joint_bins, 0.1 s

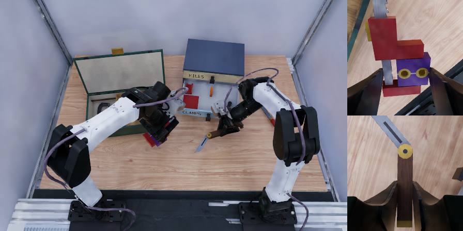R joints 10 108 80 -75 -49 -103, 284 -152 102, -27 71 -65, 95 32 -5, 20. L joints -38 95 78 -56 7 10, 257 90 131, 15 -29 -95, -76 -64 7, 64. Camera -176 13 974, 52 2 -85, 1 -100 -1

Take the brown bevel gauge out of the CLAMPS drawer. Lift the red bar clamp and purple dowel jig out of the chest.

128 128 128 128 129 128 20 117 130 125 131 132 140 149
